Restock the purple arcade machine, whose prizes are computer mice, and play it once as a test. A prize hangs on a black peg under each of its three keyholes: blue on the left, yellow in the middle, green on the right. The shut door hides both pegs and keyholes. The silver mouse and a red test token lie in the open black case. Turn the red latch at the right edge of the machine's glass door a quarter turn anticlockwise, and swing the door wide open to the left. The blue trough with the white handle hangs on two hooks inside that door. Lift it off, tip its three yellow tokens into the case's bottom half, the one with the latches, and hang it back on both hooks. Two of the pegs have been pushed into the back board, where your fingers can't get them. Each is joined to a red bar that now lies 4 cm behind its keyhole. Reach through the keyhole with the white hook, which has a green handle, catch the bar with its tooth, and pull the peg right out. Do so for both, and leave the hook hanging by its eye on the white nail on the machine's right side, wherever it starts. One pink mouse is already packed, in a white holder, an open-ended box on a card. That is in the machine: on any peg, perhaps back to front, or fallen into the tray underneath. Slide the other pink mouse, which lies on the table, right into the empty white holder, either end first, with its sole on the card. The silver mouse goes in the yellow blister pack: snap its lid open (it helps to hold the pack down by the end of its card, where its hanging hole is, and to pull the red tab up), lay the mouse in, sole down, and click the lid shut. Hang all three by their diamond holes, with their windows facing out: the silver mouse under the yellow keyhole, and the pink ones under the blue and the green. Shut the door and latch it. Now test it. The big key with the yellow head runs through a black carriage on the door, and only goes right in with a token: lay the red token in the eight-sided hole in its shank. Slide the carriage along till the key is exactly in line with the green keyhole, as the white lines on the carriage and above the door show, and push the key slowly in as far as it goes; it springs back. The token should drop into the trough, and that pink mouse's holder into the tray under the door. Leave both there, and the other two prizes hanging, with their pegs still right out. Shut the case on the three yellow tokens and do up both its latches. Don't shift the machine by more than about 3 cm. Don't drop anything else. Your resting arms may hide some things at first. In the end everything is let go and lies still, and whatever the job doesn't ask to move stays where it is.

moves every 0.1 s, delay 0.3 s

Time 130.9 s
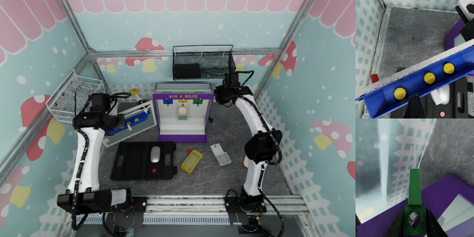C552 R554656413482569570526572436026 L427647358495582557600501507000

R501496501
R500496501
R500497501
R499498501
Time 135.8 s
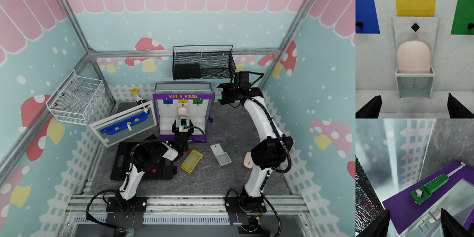C552 R555647407471563572512577437066 L507688391501499600600503499087

R504498491
R503498491499500502500
R502500492
R502503494
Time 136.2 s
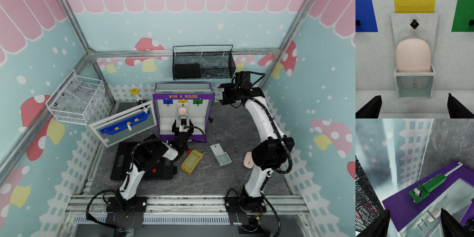C552 R556646405471564572511577437066 L507689392501499600600504499087

R501506496
R501508496497500502500
R500508496498499502500
R500508497498499502500
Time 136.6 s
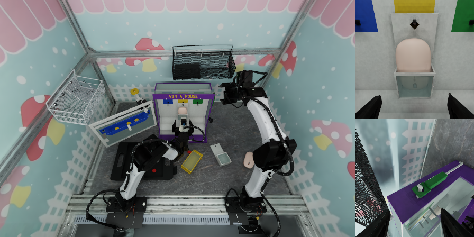C552 R557644404471563572511577438066 L507689392501499600600504499087

R500507497
R500503499
hold
hold
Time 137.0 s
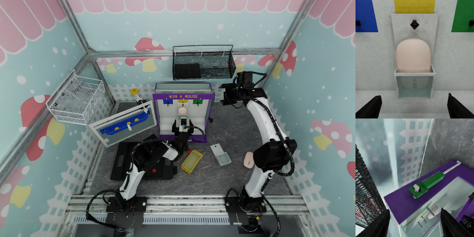C552 R557646403470564571511576436066 L507689392501499600600504499087

R500498501
hold
hold
hold
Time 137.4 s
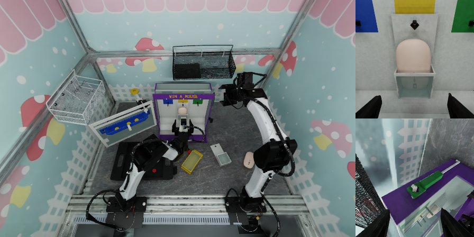C552 R557646403469563571511576436066 L507689392501499600600504499087

hold
L501503511499501500500
L503505519497502499500
L504506523497502499500
L503507522497502500496
L504508518497502501500
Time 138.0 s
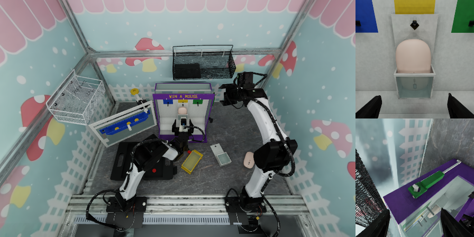C552 R557646403469563571510577437066 L507688393501499600600503499087

L504507516497502501500
L503506513
L502504511499501500500
L502504510
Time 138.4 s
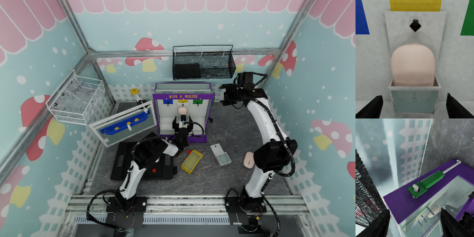C552 R557646403469563571510577437066 L508688399502500600600503498084

L502502511500500500500
L501500511
L500499511
L500501508
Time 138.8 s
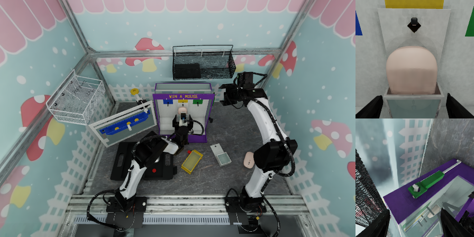C552 R557646403469563571510577437066 L508688402502500600600502498084

L501504506
L502505504
L502505504
L502505504
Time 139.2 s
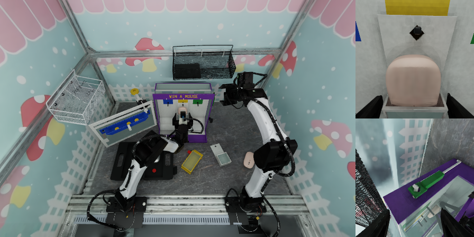C552 R557646403469563571510577437066 L507687404501499600600501499084

L502504504
L501504503
L501503502
hold
hold
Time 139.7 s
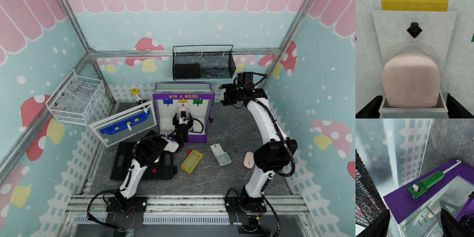C552 R557646403469563571510577437066 L508688405502500600600502498084

hold
hold
hold
L500499500501499499467
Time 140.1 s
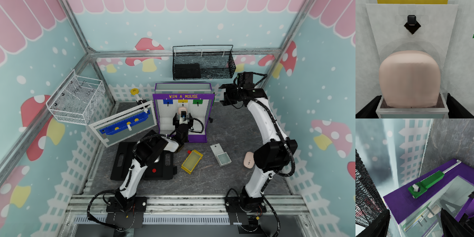C552 R557646403469563571510577437066 L508688405502500600600503498083

L499499500501499499467
L499499499501499500482
L500499499501500500485
L500499499501500500485
L500499499501500499485
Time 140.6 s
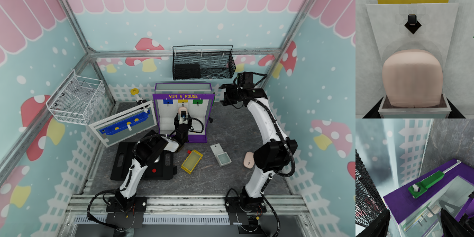C552 R557646403469563571510577437066 L508688405502500600600503498066

L499493491502499499490
L499486482502498498490
L499486476503498497490
L496485473502498497490
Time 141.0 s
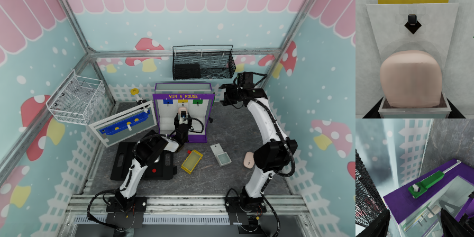C552 R557646403469563571510577437066 L508688405502500600600503498066

L496486472502498497490
L495485473502498498490
L494483472503499496490
L492475472504500494490
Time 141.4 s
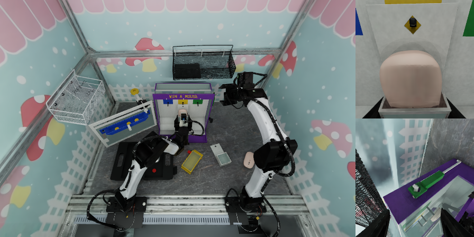C552 R557646403469563571510577437066 L508689399502500600600503498066

L478469478505501493490
L466468485505502492490
L467470491505503492490
L464474496504502493490
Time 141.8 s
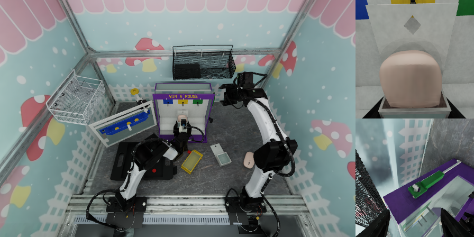C552 R557646403469563571510577437066 L506693392502503600600507497066

L468477496503502494490
L472480494503503495490
L477479494503503495490
L485480501504502495490
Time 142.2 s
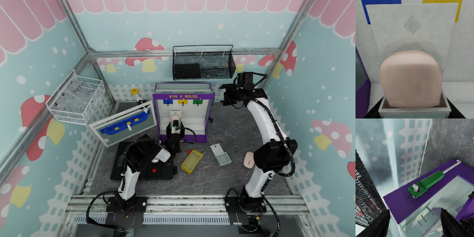C552 R557646403469563571510577436066 L493692389502505600600506498066

L491480505504502495490
L495480508504501495490
L497481508504501496490
L498482509504500496490
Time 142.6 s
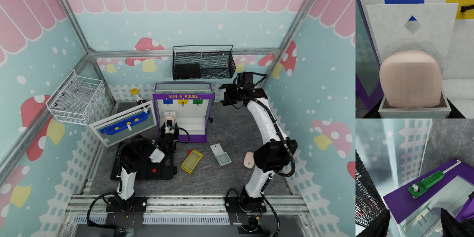C552 R557646403469563571510577436066 L487692389502507600600506498066

L498483509504500497490
L497486509503500497490
L497490509
L499491506
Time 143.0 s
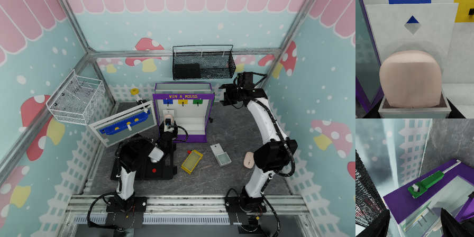C552 R557646403469563571510577436066 L485690392502505600600504498066

L501492504
L502492502
L502491502
L501491502
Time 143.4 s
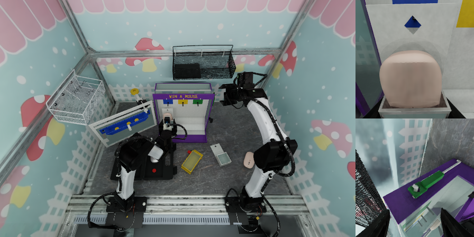C552 R557646403469563571510577436066 L484690393501505600600504499066

L501490502
L501491501
L500492501
L500493500
L500493500
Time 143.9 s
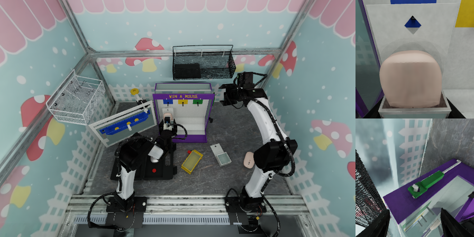C552 R557646403469563571510577436066 L485690394502505600600504498066

L500493500
L500494500
L500494500
L499494500
L500495500
L500496500
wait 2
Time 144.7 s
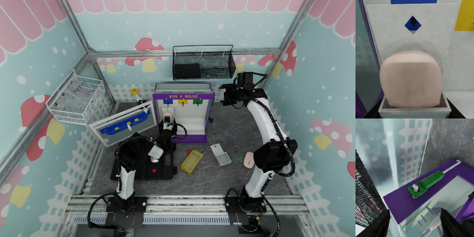C552 R557646403469563571510577436066 L485689394502504600600503498066

hold
L500500502500500502490
L500499505
L499500507501500503490
L499502508500500504490
L499505506499500504490
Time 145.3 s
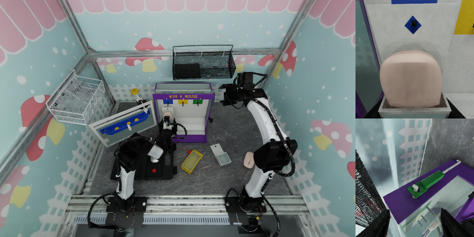C552 R557646403469563571510577436066 L485687394502503600600502498066

L501508503499500504490
L501511501498500504490
L501512501498500504490
L501512501498500504490
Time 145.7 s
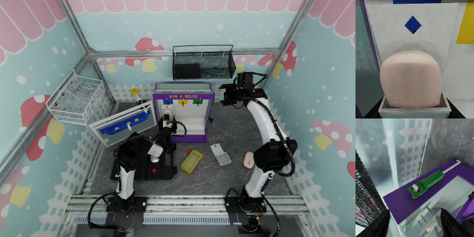C552 R557646403469563571510576436066 L484685397501501600600501499066

L501512500498500504490
L501512500498500503490
L501510500498500503490
L501506500
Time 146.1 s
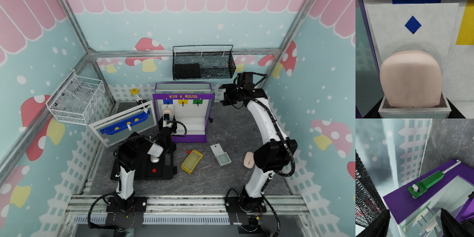C552 R557646403469563571510576436066 L484685397501501600600503499066

hold
hold
hold
hold
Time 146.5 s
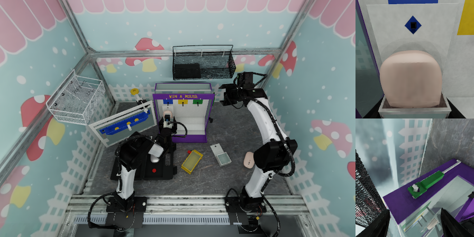C552 R557646403469563571510576436066 L484688397501503600600505499066

L500500503
L500500506
L500500507
L499500505
L498501503
L498502502
L498502501
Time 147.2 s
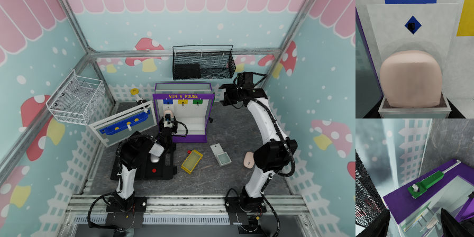C552 R557646403469563571510576436066 L485687398501502600600505499066

L498502501
L498502501
L499502501
hold
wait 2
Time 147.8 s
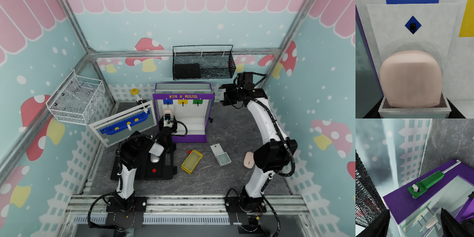C552 R557646403469563571510576436066 L485687398501502600600505499066

hold
hold
hold
L500500502
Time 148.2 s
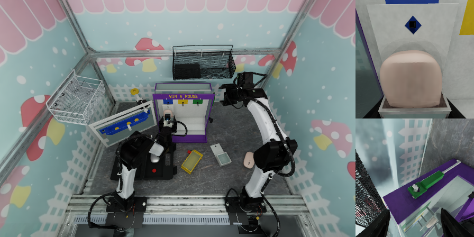C552 R557646403469563571510576436066 L485688398501503600600506499066

L500500504
L500500506
L499501506
L499501504
L500502502
hold
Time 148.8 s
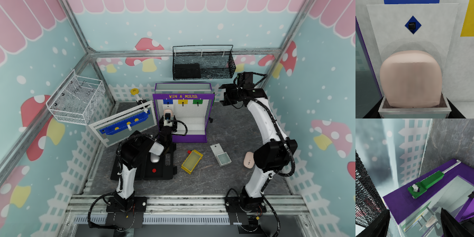C552 R557646403469563571510576436066 L485687400501502600600505499066

hold
hold
hold
hold
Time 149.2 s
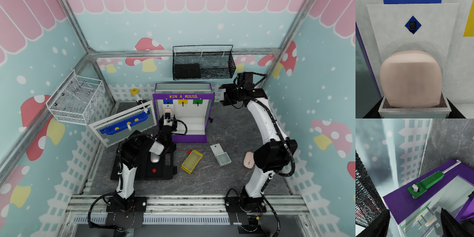C552 R557646403469563571510576436066 L485688400501503600600506499066

R499510488496497499493 L500501504
R498520477492493498493 L500501508499501500490
R497525471490491497500 L500501509
R497523463489490497490 L500501509
R496516459490490498490 L500501509500500500490
R496513456491490499494 L500501510
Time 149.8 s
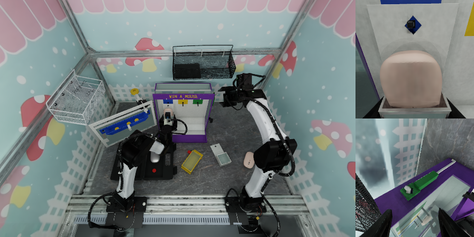C552 R557651401468568566512573432060 L485688402501503600600506498066

R492515455490489499488 L499501507
R488517455489489499488 L499500503
R484519455488489499494
R488511465492492499500
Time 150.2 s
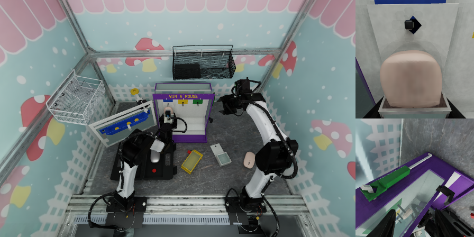C552 R556661390464577552521561424044 L485688405501503600600506498066

R484512464492492498485 L499502500
R482513463491492498485 L499505500
R483516461489493497492 L499506500
R483522461488494495483 L500505500
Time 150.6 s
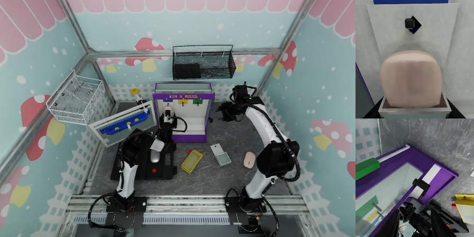C552 R554668381462583541526552418032 L485688406502503600600506498066

R484526463487494494483 L500506500
R484529463486495493493 L500505500
R485530464486495493495 L500506497
R486534464485495493495 L500506495
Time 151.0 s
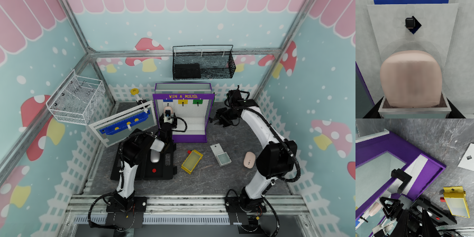C552 R548675372462589527533540415005 L485688406501503600600506498066

R488536465485495493500 L499507493
R486537466484495495500 L499507493
R484537465483494496500 L499507493
R482536465482494497500 L500506494
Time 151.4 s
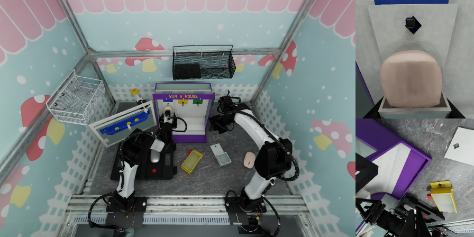C552 R543683363465593514541529414000 L485688406501502600600505498066

R480536465482494497500 L500506494499500500514
R479537464482494497500 L500505495499500500507
R480534465483495497500 L500505496499500500505
R487534469486496497500 L499503498499499500507
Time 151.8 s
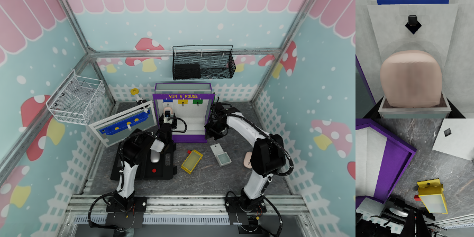C552 R537694356468595499548516414000 L484688405502502600600505498067

R493533474489496498500 L499501498500499500509
R498523481492498499500 L497500484500498499505
R498512486494499499500 L497499470
R497504490496499500500 L501498459500500500500
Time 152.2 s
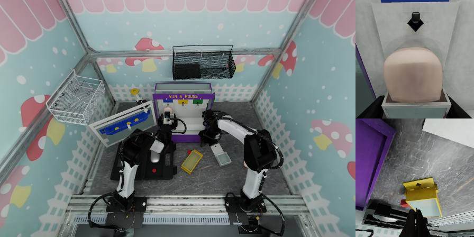C552 R533704349471594485554504416000 L484689404502502600600505498081

R498502489496499500500 L505487457502503500500
R498502489496499499500 L504480469504502499500
R499502489496499499500 L504482475502507502500
R500502489496499499500 L506487478500513506500
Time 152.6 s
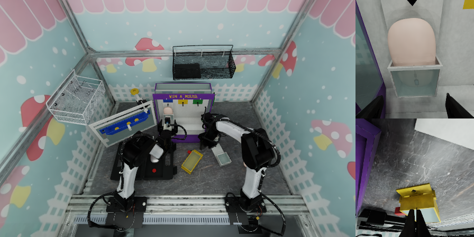C552 R533707348471594484554502416000 L485694392504506600600508496081

R501502490496500499500 L508492477498519510494
R502502492497500499500 L513495478497522511494
R501501495 L514501480495524513494
R501500498 L514507480493526514500
